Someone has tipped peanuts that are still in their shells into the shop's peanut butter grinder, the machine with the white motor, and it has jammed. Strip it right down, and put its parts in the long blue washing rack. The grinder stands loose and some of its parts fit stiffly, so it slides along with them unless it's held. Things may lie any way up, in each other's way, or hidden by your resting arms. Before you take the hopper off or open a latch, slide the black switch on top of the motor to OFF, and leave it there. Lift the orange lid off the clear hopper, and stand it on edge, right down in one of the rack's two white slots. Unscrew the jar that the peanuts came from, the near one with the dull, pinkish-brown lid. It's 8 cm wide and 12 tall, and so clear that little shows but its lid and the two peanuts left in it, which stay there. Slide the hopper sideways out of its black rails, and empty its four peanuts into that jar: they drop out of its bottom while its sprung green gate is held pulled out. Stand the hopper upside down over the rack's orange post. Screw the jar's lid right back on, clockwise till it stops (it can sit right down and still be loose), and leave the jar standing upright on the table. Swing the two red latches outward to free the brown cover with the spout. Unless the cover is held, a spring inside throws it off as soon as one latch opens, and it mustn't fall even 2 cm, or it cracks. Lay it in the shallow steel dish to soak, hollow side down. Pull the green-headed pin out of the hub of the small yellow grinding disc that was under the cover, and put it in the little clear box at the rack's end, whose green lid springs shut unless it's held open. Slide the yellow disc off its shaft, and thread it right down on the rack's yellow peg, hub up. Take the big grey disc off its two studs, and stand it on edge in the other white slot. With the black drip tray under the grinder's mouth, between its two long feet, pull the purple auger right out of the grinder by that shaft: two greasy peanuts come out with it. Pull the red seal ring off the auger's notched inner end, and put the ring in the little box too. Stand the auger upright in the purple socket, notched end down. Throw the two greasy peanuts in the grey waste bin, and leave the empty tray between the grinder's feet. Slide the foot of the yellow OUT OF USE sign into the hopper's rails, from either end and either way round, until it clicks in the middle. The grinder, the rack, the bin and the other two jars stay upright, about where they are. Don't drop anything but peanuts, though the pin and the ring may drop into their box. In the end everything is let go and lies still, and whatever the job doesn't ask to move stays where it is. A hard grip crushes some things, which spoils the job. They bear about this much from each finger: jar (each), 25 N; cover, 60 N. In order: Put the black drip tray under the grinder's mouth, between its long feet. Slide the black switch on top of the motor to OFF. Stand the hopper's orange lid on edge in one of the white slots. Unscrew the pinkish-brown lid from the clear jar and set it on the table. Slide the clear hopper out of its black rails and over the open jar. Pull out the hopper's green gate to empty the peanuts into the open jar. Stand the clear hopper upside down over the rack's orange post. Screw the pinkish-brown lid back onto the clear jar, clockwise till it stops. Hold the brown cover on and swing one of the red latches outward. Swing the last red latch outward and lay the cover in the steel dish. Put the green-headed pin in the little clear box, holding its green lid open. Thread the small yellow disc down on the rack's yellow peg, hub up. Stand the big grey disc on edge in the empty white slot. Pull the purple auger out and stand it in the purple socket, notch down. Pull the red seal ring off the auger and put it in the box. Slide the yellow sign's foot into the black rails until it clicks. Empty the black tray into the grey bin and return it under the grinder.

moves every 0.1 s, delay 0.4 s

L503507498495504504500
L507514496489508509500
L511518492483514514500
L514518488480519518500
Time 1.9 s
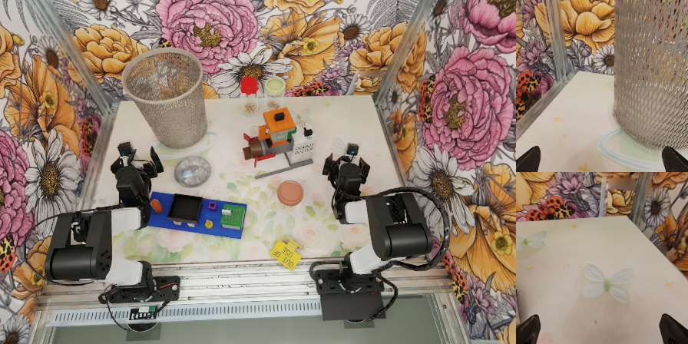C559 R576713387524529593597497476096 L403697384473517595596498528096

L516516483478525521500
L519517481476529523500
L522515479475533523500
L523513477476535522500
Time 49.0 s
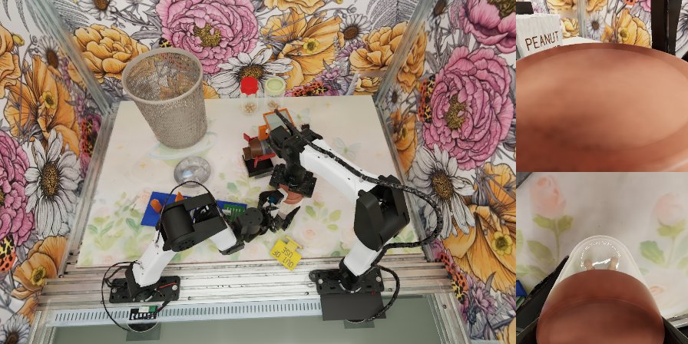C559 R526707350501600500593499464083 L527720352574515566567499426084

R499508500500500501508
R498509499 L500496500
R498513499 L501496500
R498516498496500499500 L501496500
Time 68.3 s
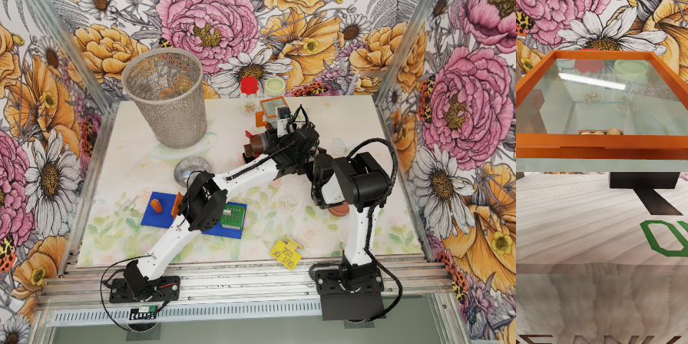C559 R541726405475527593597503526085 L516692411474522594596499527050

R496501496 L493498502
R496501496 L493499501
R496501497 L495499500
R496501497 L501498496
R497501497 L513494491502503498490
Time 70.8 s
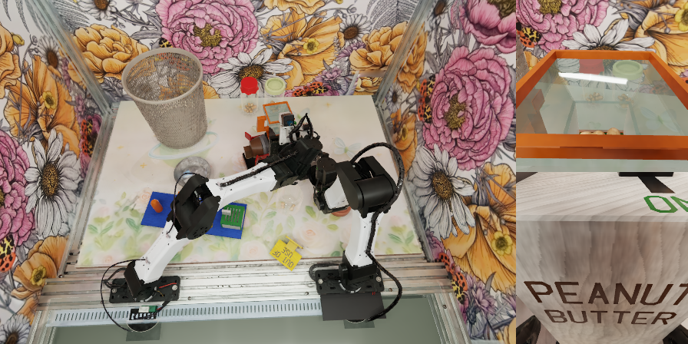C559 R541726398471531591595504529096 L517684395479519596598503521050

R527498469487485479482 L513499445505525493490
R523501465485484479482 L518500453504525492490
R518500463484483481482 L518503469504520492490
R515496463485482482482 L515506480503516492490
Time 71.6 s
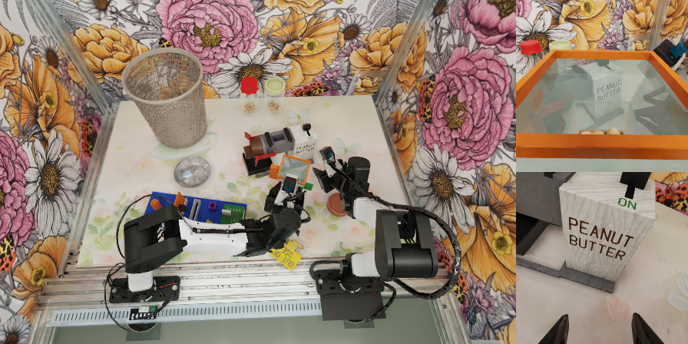C559 R555715379462550578585484551048 L525690349531518594595502468050

R500488445482478487500 L495513511501496499490
R497487442482476488500 L495507511501495499490
R488484444482475493500 L495502511501495498490
R480482446483475498500 L495501511501495498490
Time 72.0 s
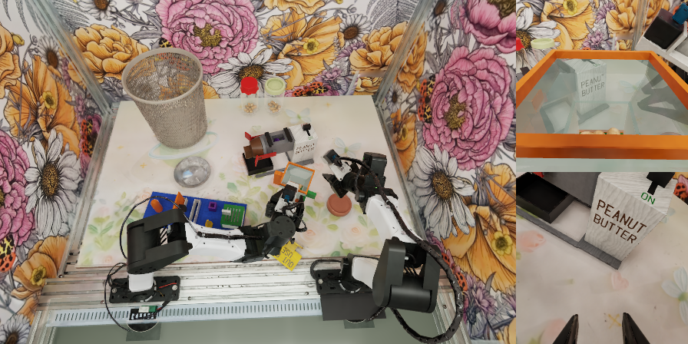C559 R560708367457564564569478569037 L527695346538516591592500461050

R471483457485480506500 L495500511501495498490
R467484468487484512500 L495501511501495498490
R467490480489489513500 L495500511501495498490
R471493490492493513500 L495499508501496498490
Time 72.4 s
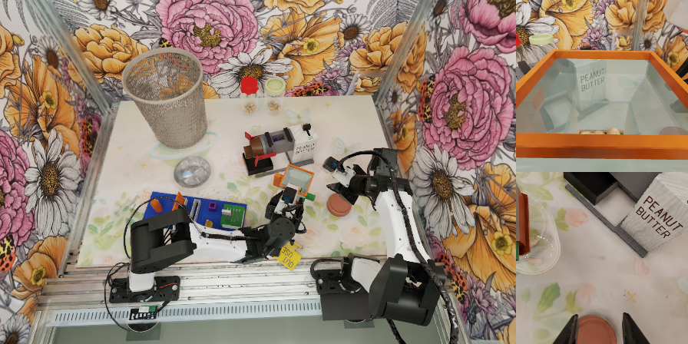C559 R559702355452574547553481583037 L527696346538516591592501461050

R478497495494496509500 L495497508501496498490
R485500498495498506500 L496497506501497499490
R493502500496500503500 L498498503
R498503501497501501500
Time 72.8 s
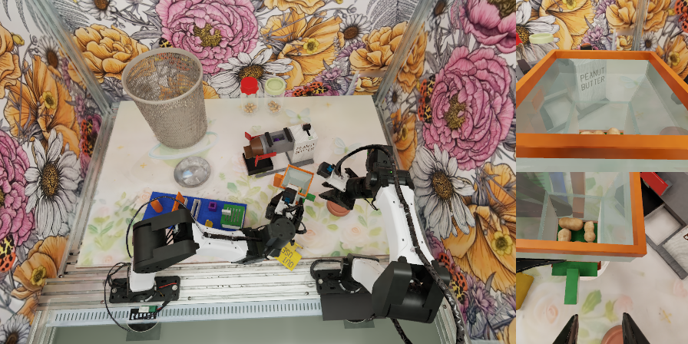C559 R549697346439573530538495592037 L527697347538516591592500462050

R501504501497502500500
R501504501497502500500
R502504501
R502504501
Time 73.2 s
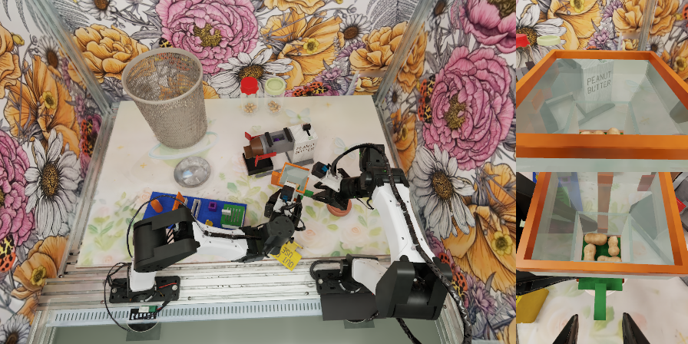C559 R544696345433570525535500594037 L526697348535514593594499465050

R502504500
R502503500
R502502500
hold
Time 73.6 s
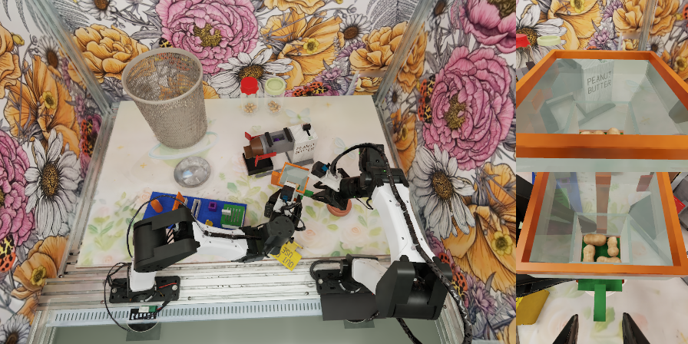C559 R544696345433570525535501594037 L526697348535514593594499465050

hold
R498504504501501499500
R495508508503503499500
R492511509503503499500
R490512509503502499500
R491508508503501499500
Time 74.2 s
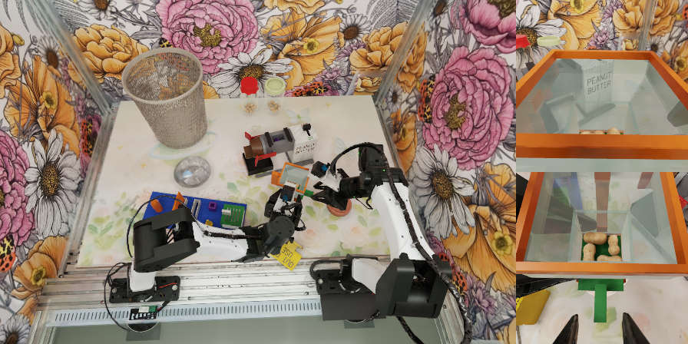C559 R544697345433570524536502593037 L526696348535514593594499465050

R493507506502500499500
R497503505
R499501505
R501501504
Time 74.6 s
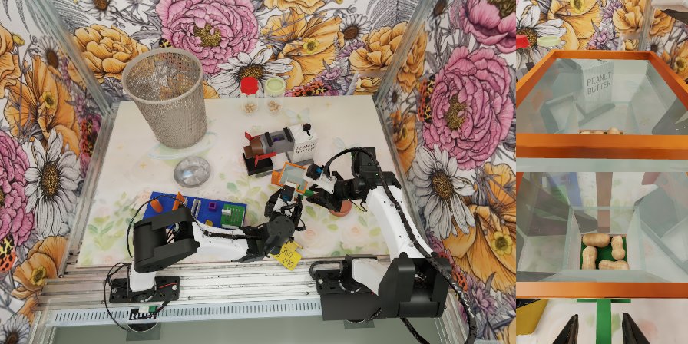C559 R540702345432570524536504593037 L526696348535514593594499465050

R501501503
R501501502
R501501502
R501501502
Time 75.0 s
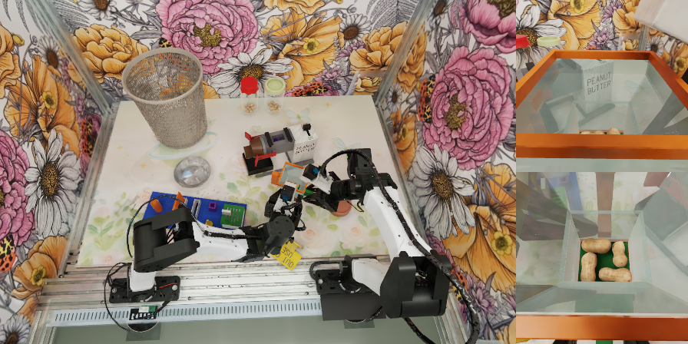C559 R539703346432569524536503593037 L526696348535514593594499465050

hold
hold
hold
R500500500500500500492
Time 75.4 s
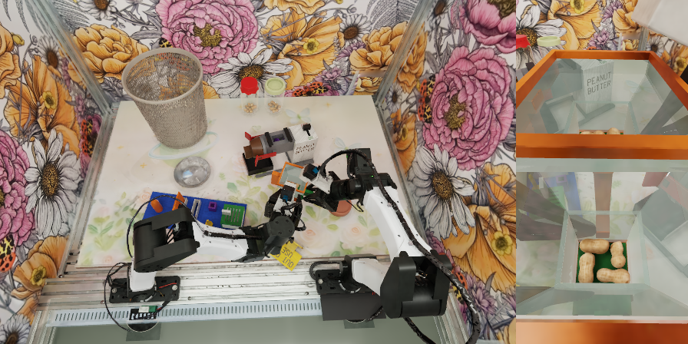C559 R539703347433570524536503593037 L526696348535514593594499465050

R500500499500500500492
R500500499500500500484
R500500499500500500484
R500499500500500500485
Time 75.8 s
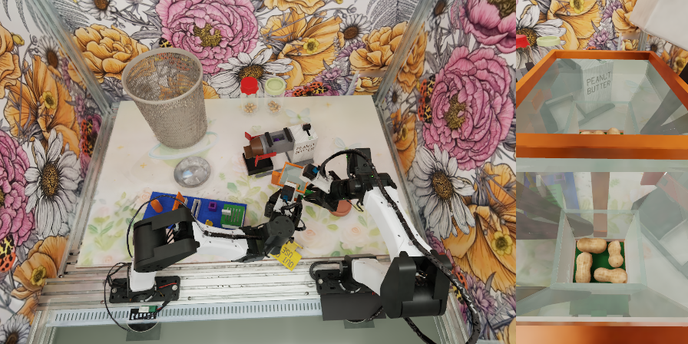C559 R539703347433570525537502593033 L526696348535514593594499465050

R500499500500500500489
R500499500501500500492
R500499500501500500492
R500499500500500500495
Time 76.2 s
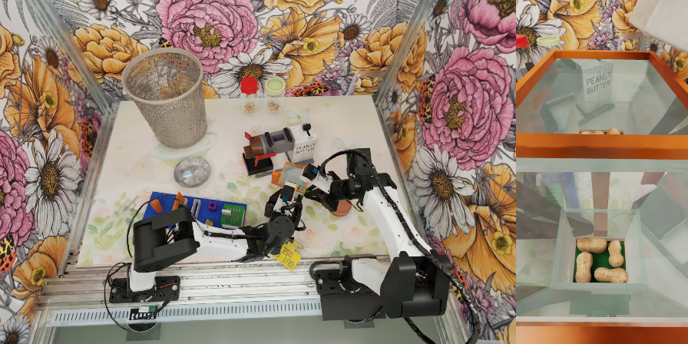C559 R539703347433570525536502593011 L526696348535514593594499465050

hold
R505499495500499500491
R511500490500497500491
R515500487500497500491
R517500486500496500491
R517500486500496500491
R518499487500496500491
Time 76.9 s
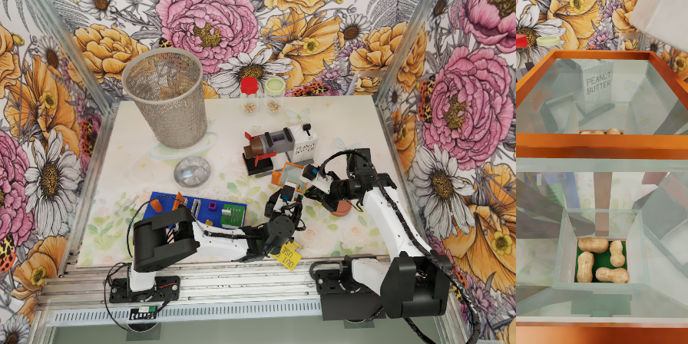C559 R539703346433570525536502593010 L526696348535514593594499465050

R516498490500498500491
R514498494500499500491 L498499501
R509497497 L498499501
R505497499 L498499501
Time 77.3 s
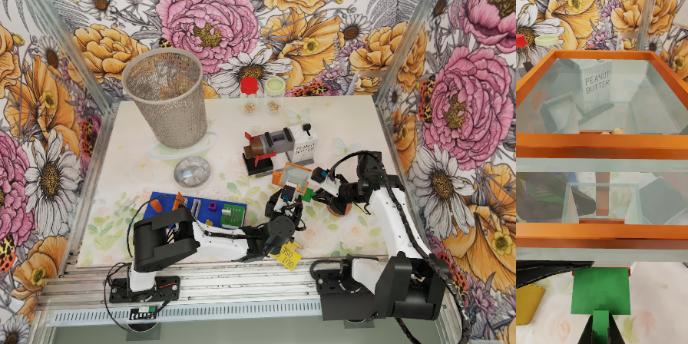C559 R546704344433570525537502593010 L527697348536515592593500464050

R503496500 L498499501
R503496501 L498499501
R503496501 L498499501
R503496501 L498499501
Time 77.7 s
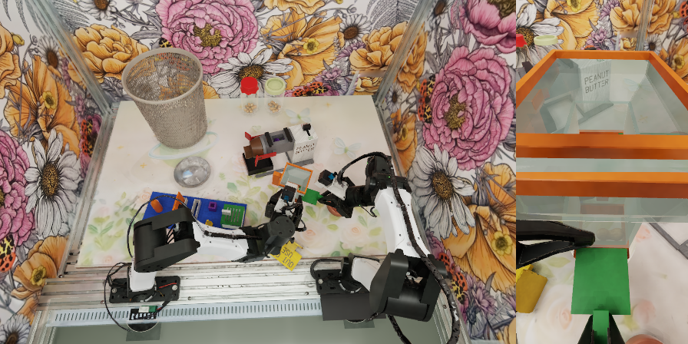C559 R549704342433570525537502593010 L527697348536515592593500464050

R502497500
R501497500
hold
hold
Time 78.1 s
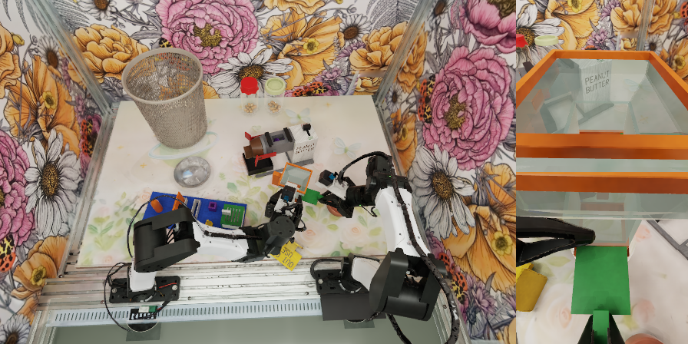C559 R549704342433570525537502593010 L527697348535515592593500464050

hold
hold
hold
R493499508500502500491
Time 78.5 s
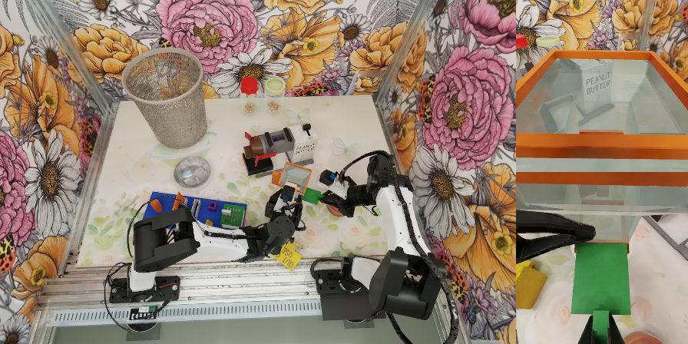C559 R550703343433570525536501593010 L526696348535514593594499465050

R485499515501504500491
R477499517500504501491
R474499517501504501491
R478500513500504501491 L501502500
R481501509500503501491 L501502499
R489502505 L501503499499501501519
R494503502500501501491 L501503499499501502519
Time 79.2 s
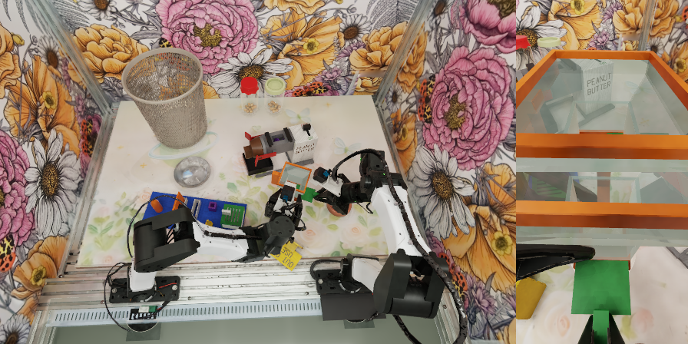C559 R545703345433570524535501594010 L526696348535514593594499465050

R497503501 L495503492499500502514
R496502500 L490503484499498501500
R496502500 L487499470498501499500
R496502500 L487494457497504496500
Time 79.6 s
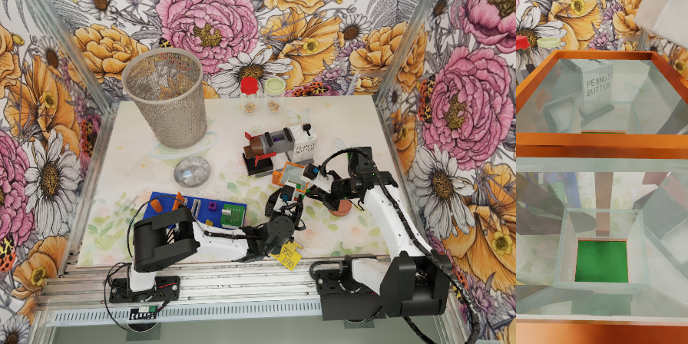C559 R540702347434571524536501593010 L526696348535513593594498465061

R496493499499501503491 L489486459491513485491
R495485498497503503491 L489481469486520476491
R491470507497509510491 L487480483482524470482
R487456517500515516491 L488479491480526466482
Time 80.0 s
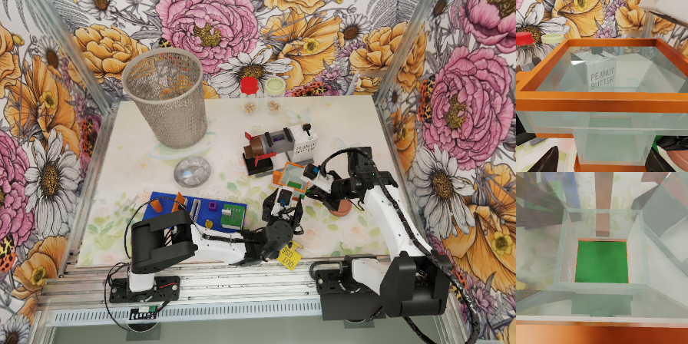C559 R540702347435572524536502593010 L524697344534515593594499465068

R480454522497520525491 L490477495478527464486
R473455522495522532491 L491475495477528463495
R469460520490521537491 L489473498476528463500
R469466517487518540491 L487471501476528463500
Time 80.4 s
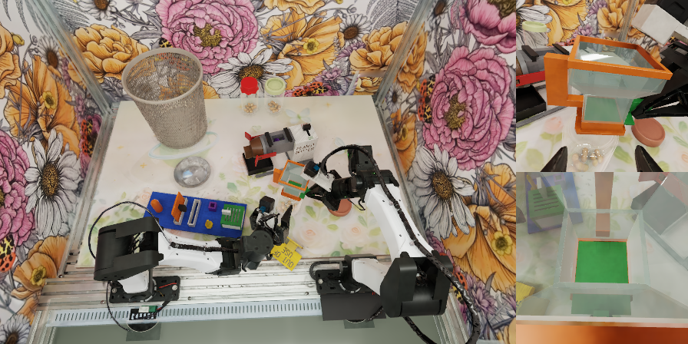C559 R540700347434571525542507591010 L517692336551516584585476453049

R470470514484515540491 L483472508474527465500
R470468514483512540491 L481473513472528466500
R471465512484509539491 L478475523470527469500
R472463511484507539491 L477478530468526471500
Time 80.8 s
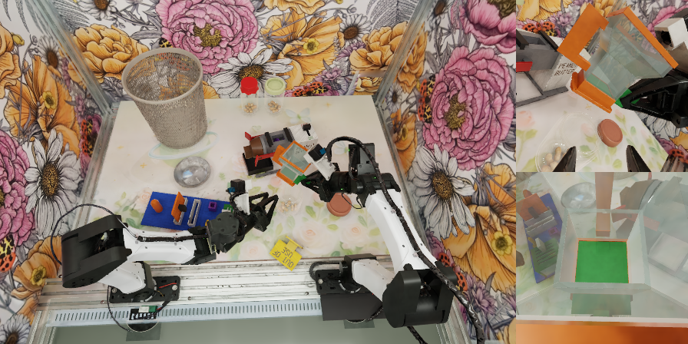C559 R533691352425555536559531575010 L508686341572510569557436449041

R474464509484504537491 L481482534468525476500
R476465508483502536491 L489483538470525479500
R478466507483500533491 L501485536474524484500
R480466505484499531491 L508490533478522488500
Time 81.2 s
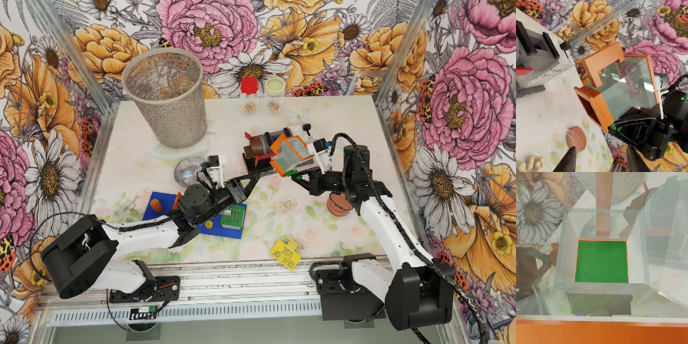C559 R526688354416540537555563555010 L497681354580503559531412463041

R482467503486498528491 L518493524484520493500
R484468502487498526491 L524498518488518496500
R486471502489497523491 L524501509492514498500
R488473501491497521491 L520502505495510499500
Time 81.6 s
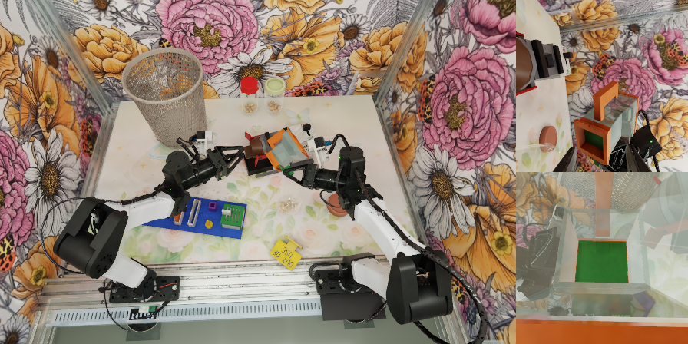C559 R519685356409523535534589529010 L489678373587501549507401488041

R491476500495497517491 L513502499497507500500
R492478499498498514491 L509500498499505500500
R494480498502498510491 L507500497500505500500
R495483498504498507491 L506500496500504500500
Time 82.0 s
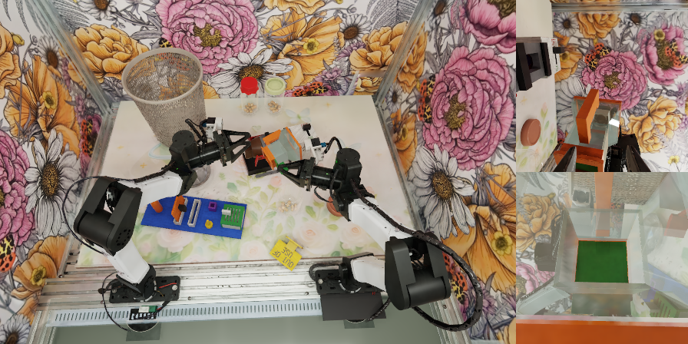C559 R515681357406510531511599502010 L494677381593500537500400499041

R496485497506499505491 L506500497500504500500
R497487497508499503491 L506500497500504500500
R497487497509500502491 L505500497500503500500
R497488497510500502491 L504501497
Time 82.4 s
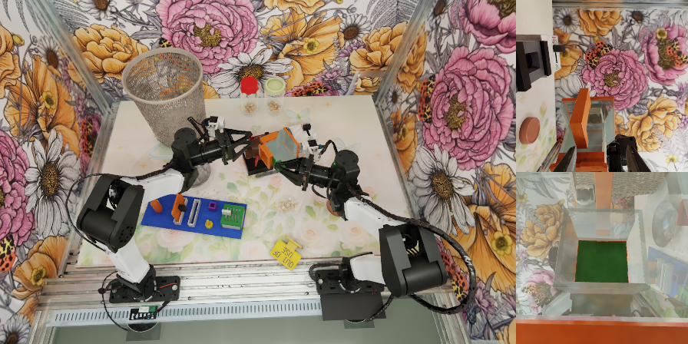C559 R513680358405504530502600491010 L495677382593500536500400500041

R497488497510500502491 L503501498
R498488498510500502491 L502500499
R499488499510501502491
R500489500508501501491
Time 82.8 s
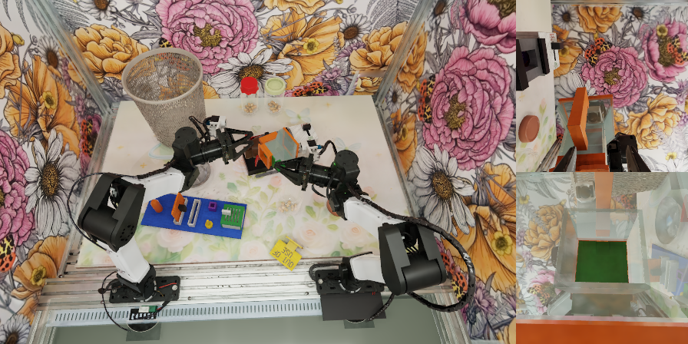C559 R513679358404504529500599489010 L496676381594500534500400500041

R500492500506501501491
R500494500504501501491
R500495501503501500491
R501497501
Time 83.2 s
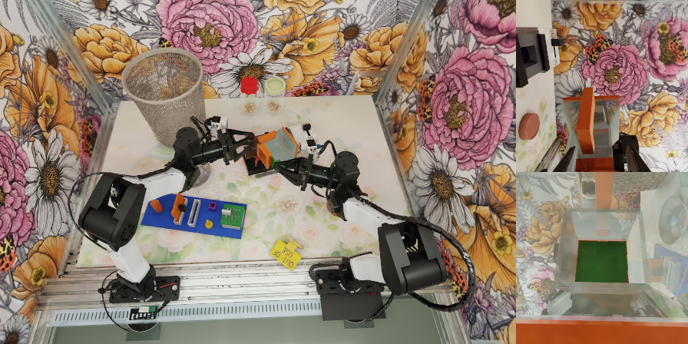C559 R512678357404501528499600494010 L497677381594500533500400500041

hold
hold
hold
hold
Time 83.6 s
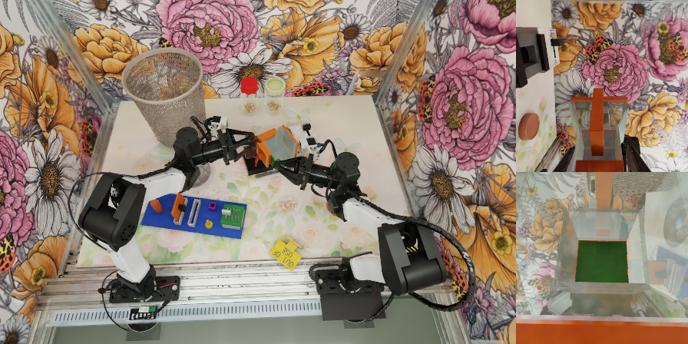C559 R512677357404499528499600497010 L497677381595500533500400500041

hold
hold
hold
hold
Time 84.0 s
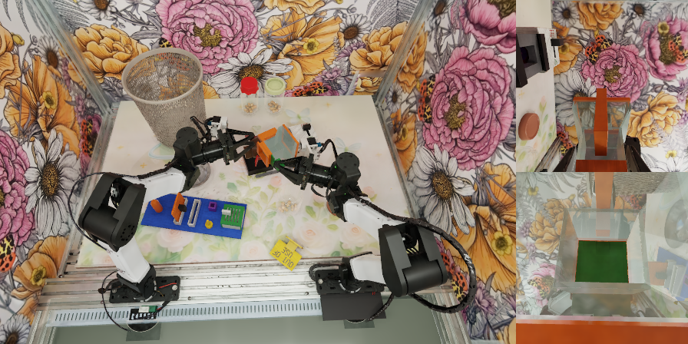C559 R512676357404499529499600498010 L497677381595500533500400500041

hold
R500498500
R499498500
R499498500 L506502503499500499500
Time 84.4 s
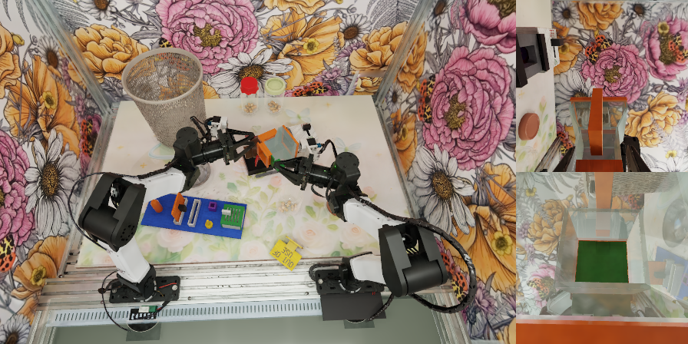C559 R512677357404500529499600497010 L497677381595500533500400500041

L512504506498499499500
L518505508
L520506509
L517503509499499499500
L515501508
L508501506
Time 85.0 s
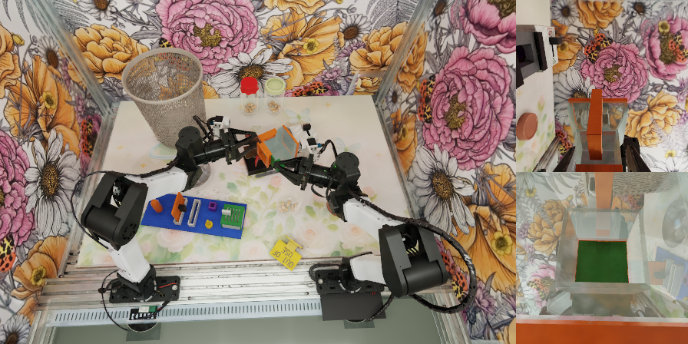C559 R512677357404500529499600497010 L500677381595500531500400501041

L503502505
L500503504
L499504504
L499504504
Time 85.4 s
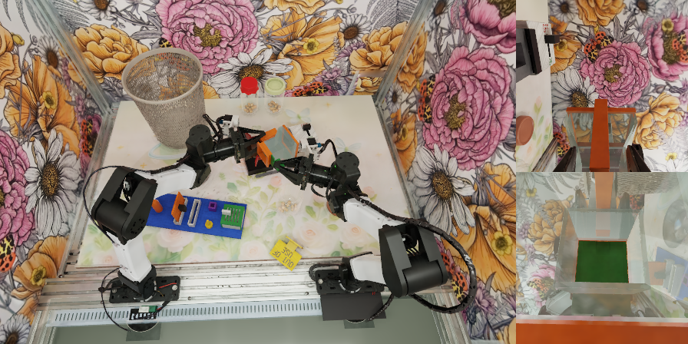C559 R512677357404500529499600497010 L505677383595500530499400502041

L499504504
L499503503
L499502502
hold
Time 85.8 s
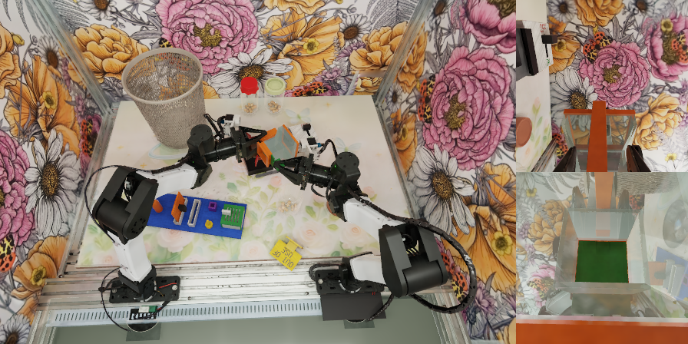C559 R512677357404500529499600497010 L506677383595500531499400502041

hold
L499500500501500500492
L499500500501500500492
L499500500500500500484
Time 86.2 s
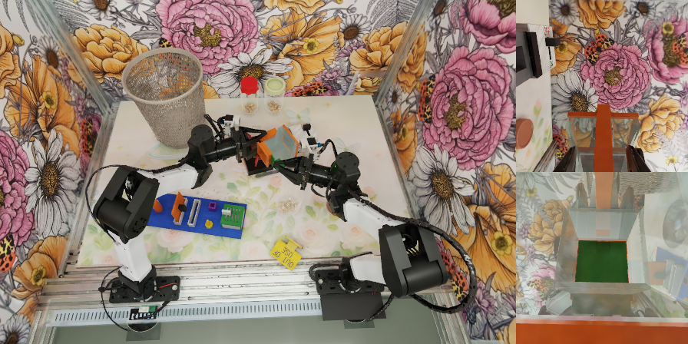C559 R512677357404500529499600497010 L506678384595500532499400502041

L500500500501500500484
L500500500501500500484
L500500500500500500487
L499500500501500500489
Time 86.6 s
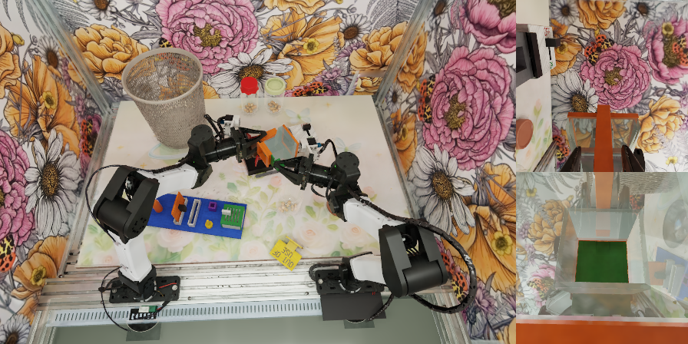C559 R512677357404500529499600497010 L506678384595500532499400502031

L500501500500500501491
L500501500500500501495
L500501499500501501495
L500501500500500501495
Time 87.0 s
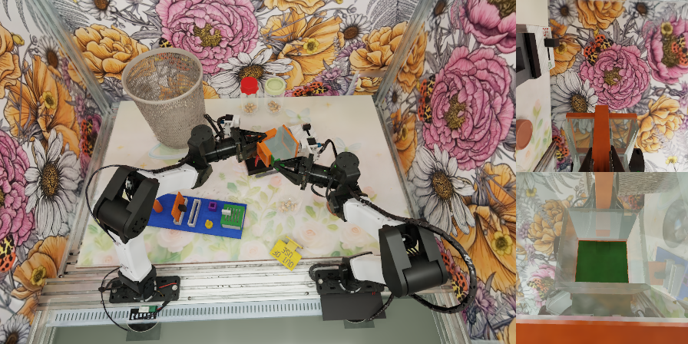C559 R512677357404500529499600497010 L506678384595500532499400502012

hold
hold
hold
hold
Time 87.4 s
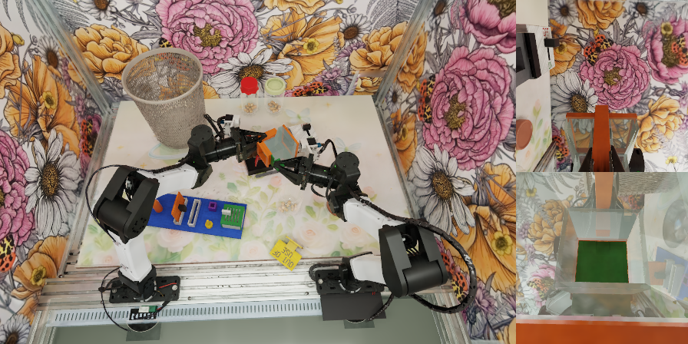C559 R512677357404500529499600497010 L506678384595500532499400502012

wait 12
R500500500501500500527
R500500500501500500527
R500500500500500500521
R500505500 L499494499501500497490
R500504500 L499494499502500497490
